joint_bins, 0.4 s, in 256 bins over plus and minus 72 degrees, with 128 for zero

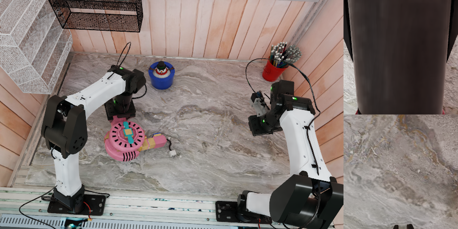R joints -9 79 69 -69 -5 -21, 267 -336 155, 21 5 -98, 21 -98 0, 7. L joints -25 116 96 -82 -13 -50, 320 193 89, -9 30 -95, 37 -87 -31, 60. Camera -91 -30 853, 50 1 -86, 4 -100 2

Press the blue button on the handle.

128 128 128 128 128 128 19 128 130 123 135 128 128 130
